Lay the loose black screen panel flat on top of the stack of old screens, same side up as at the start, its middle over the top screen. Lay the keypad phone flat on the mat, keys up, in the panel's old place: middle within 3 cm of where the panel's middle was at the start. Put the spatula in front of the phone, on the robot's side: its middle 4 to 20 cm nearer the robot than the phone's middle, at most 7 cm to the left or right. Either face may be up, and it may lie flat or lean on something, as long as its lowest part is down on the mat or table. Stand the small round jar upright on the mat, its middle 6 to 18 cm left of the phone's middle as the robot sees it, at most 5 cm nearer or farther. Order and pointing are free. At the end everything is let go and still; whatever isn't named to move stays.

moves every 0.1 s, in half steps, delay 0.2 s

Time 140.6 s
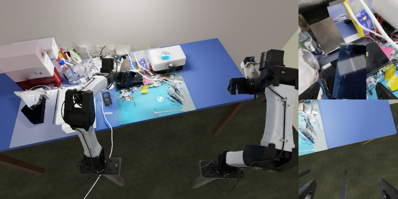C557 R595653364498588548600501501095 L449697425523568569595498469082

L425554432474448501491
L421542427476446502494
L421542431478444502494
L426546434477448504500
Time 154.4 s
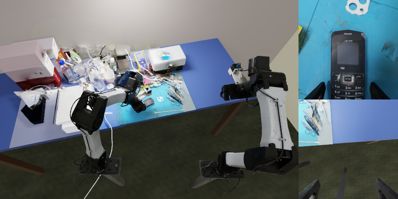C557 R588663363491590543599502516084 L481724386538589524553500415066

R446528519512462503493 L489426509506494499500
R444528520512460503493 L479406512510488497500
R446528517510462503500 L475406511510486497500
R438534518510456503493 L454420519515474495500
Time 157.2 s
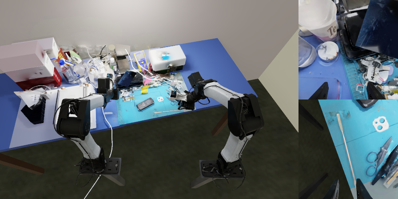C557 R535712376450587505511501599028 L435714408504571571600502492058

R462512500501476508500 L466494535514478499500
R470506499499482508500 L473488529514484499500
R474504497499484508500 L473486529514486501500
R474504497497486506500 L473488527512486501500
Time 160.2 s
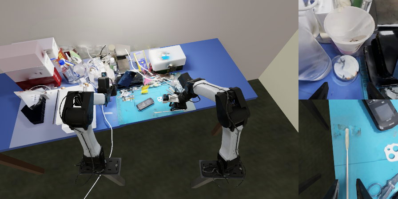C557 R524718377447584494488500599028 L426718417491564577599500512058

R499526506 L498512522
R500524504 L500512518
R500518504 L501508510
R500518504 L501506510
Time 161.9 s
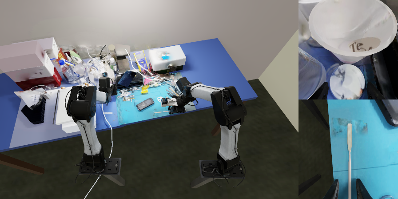C557 R523725376447584493487500599028 L425726424491563577599499512057

R502508502502500498495 L500500498498500502495
R502508502502500498495 L500500498498500502495
R500508504502500498490 L500500498498500500490
R499508506504500498490 L500502498498500500490
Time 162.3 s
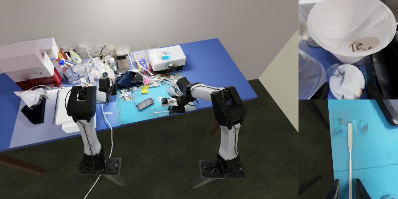C557 R523725375447584492488501599025 L425726424491563577599500511054

R501508508504500498490 L500502498498500500490
R499508514508500499492 L500500498498500500490
R498508516508500499494 L500500498498500500495
R498506520510500499495 L500502498498500500495
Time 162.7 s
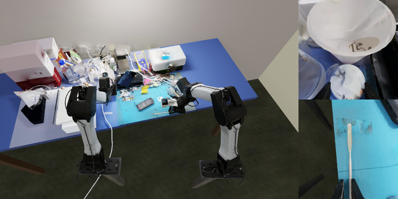C557 R523726374447584490488504599011 L425726424492563577599500511049

R498506522512500499495 L500502498500500500495
R498508524512500499500 L500502498500500500505
R497506526514500499500
R498508524514500499500
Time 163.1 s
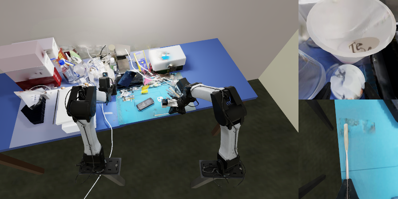C557 R523725373447584488487506599003 L425726424492564577599500511049

R497508526514500499500
R498508524514500499505
R497508526512500499500
R498508524512500499500
R497506526512500499500
R498508524512500499500
R498508524512500499500
R498508524512500499500
R498506524512500499500
R497492526512500499500 L500480496
R497476526512500499500 L501460492
R492456523512498499500 L505442470500506500500
R484434522512498499500 L507422450500514500500
R470426519512498499500 L521424432502524500500
R465426510508496499500 L532438427504532500500
R466432502506498499500 L540462428502534500500
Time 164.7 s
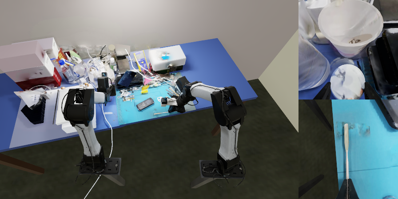C557 R521723375447584490487503599003 L425720419493565576600500509049

R460444502506498499500 L555482433498536500500
R452460501 L566486441500538500500
R443468502506498499500 L574484445502538500500
R441482504504498500500 L584484442504538498500
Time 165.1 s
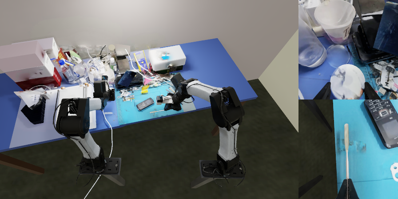C557 R515718374447584489484502599003 L430715407504565576600500494049

R443498506504498498500 L586484445504538498500
R447512507502498498500 L582484446506536499500
R453514509 L578490448506538499500
R456508514 L574498449506536499500
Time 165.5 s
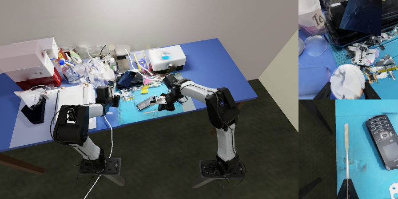C557 R505717372448584488481502598003 L441716397517566573597500477049

R464504516506500501500 L569498457506534497500
R472498519508500501500 L555492472508526497500
R476498520508500503500 L544490482510522497500
R480500518508500501500 L537492490513518495500
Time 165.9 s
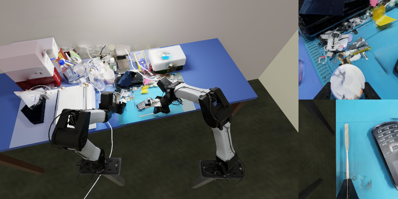C557 R499721371449585486479503598003 L450720388528568568592499462049

R482500518506500501500 L535496492513516495500
R482500516506500501500 L531498493510516497500
R484496516506500503500 L528500497508514497500
R486496517508502503500 L522502500506510497500
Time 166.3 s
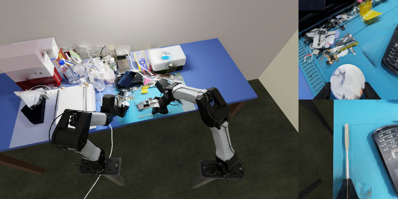C557 R497723371449585486478503598003 L454721385533567567590500456049

R488498517508502503500 L520504500506508497500
R490502515506502501500 L518506502504508496500
R495506512 L516506502504508496500
R497506508 L516500504506506497500
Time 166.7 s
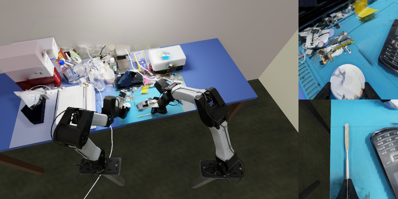C557 R496724372448584487478502598003 L456724384535566566588500453049

R497502508 L514496501504506496500
R497498508 L512496499504504498500
R499498508 L512496499
R499498508 L512496499
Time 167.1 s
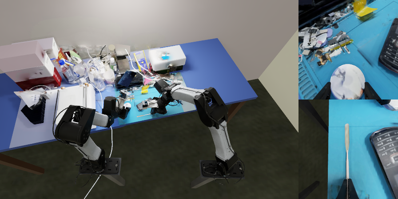C557 R495725372448584487479501598003 L456725385536565567588500452049

R499498508 L510496501
R499498506 L508496501
R499498506 L506496501
R499498506 L504498500
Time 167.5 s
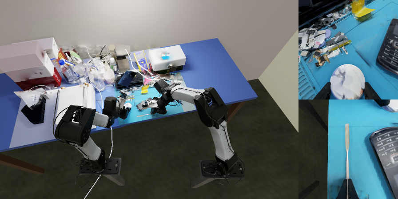C557 R495725372448584488479501598003 L457725385537564567587501451049

R499498506
R499498506
R499498506
R500498504
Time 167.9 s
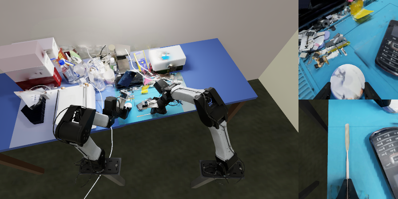C557 R495725372448585488479501598003 L458724385538564567587501451049

hold
hold
R500500500500500502519 L500500500498500500518
R500500500500500502519 L500500500498500500518
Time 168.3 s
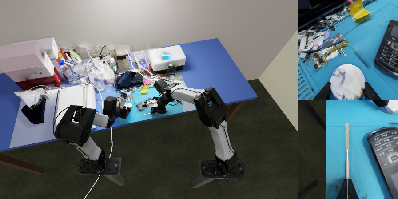C557 R495725373448585489479500598003 L458724385538564567587500450049

R500500500500498502513 L500500500500500500512
hold
hold
hold
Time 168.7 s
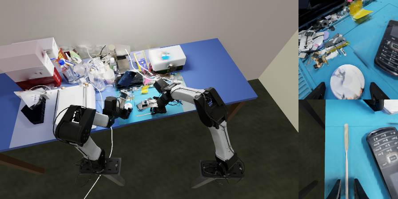C557 R495725373448585489479500598021 L458724385538564567587500450066

R498480498
R498460496
R509426495 L498474500
R519396494 L498448500
R550382487 L483408490
R578374484 L468376483
R584390483 L451392469
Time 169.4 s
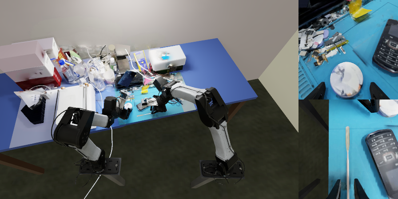C557 R496720373450586488479502598022 L458721384538564566587500450066

R575420476 L448432456492502501500
R556452468494494501500 L457474449484504502500
R544470464492494499500 L467490452482506502500
R536470467494494501500 L476482463488504501500
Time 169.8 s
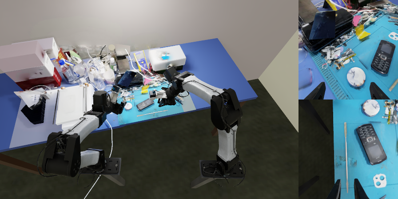C557 R507704375448585492481497598022 L450703382538559571588503452066

R527468473498496502500 L486478478496504500500
R522464478 L490474485
R520466478 L489474489
R518470478 L487472491
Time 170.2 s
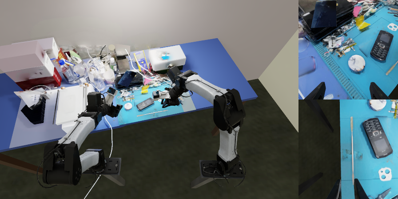C557 R512703373450586489480500598022 L446702377538564567587500451066

R520472480 L487466493
R520472482 L489468493
R520472480 L489468493
R518472480499496506500 L490470495
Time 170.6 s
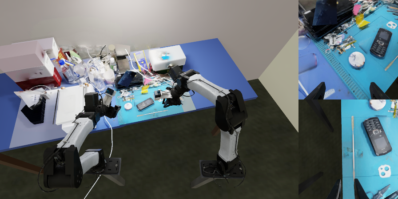C557 R513702372450586489480500598022 L445701375538565566587499450066

R512472479499496506500 L492474497
R508474481499496506500 L496476500
R506478481 L498478502
R506478483 L500476502
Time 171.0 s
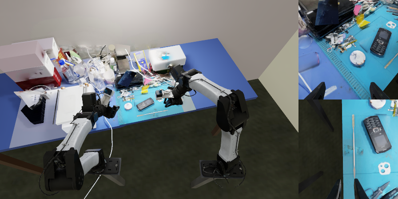C557 R515701372450586489479500598022 L443700374538565566587499450066

R506478483 L500476504
R505478486 L498476504
R503486490 L497478506
R501496494 L498488502
